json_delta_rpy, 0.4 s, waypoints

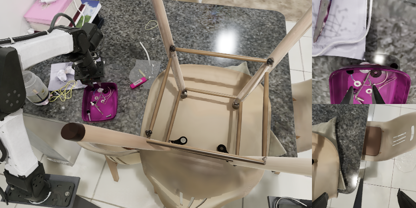R 276 -438 315, 50 2 -87, 2 -100 -1, 92. L 388 312 57, 10 3 -99, 24 -97 0, 23. Camera -93 -4 707, 53 10 -84, 11 -99 -5

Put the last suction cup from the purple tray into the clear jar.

{"right": {"position": {"x": 0.1, "y": 0.1, "z": 0.2}, "rotation": {"roll": 0.0, "pitch": -0.1, "yaw": 0.0}}, "left": {"position": {"x": 4.2, "y": -2.4, "z": -43.5}, "rotation": {"roll": 0.0, "pitch": 0.1, "yaw": -0.1}, "grip": 0.26}}
